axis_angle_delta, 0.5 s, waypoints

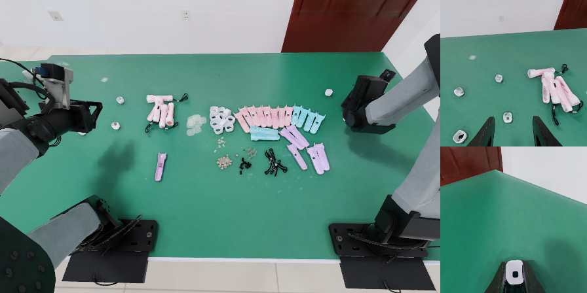R 445 -446 19, 67 -65 -36, -69 -72 0, 19. L 292 398 146, 88 -11 -45, -12 -99 0, 43. Camera -68 43 522, 53 3 -85, 2 -100 -2

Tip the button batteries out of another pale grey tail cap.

right position: -0.1 -0.3 -0.1; rotation: -0.22 0.96 -0.18 0.6
left position: 0.0 0.0 0.0; gripper: 4.3
